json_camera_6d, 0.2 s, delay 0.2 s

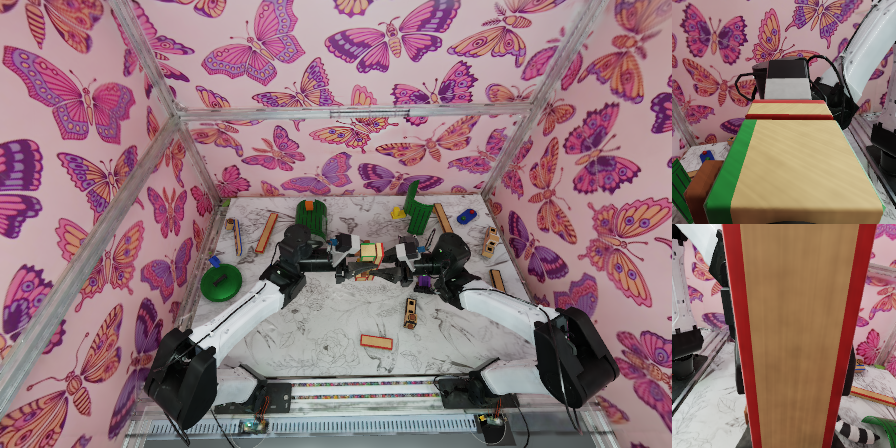R 93 105 704, -100 2 -2, -3 -89 46, 31. L 87 83 662, 100 -1 2, 2 88 -47, 31. Camera 888, -1 -62 -78
{"right": {"position": [0.093, 0.105, 0.704], "rotation": [0.011, -0.461, -0.887, -0.025, -0.887, 0.461], "gripper": 0.031}, "left": {"position": [0.087, 0.083, 0.662], "rotation": [0.013, -0.466, -0.884, 0.022, 0.884, -0.466], "gripper": 0.031}}

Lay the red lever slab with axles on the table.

{"right": {"position": [0.093, 0.105, 0.704], "rotation": [0.011, -0.460, -0.888, -0.023, -0.888, 0.460], "gripper": 0.057}, "left": {"position": [0.087, 0.083, 0.662], "rotation": [0.013, -0.466, -0.884, 0.022, 0.884, -0.466], "gripper": 0.000}}
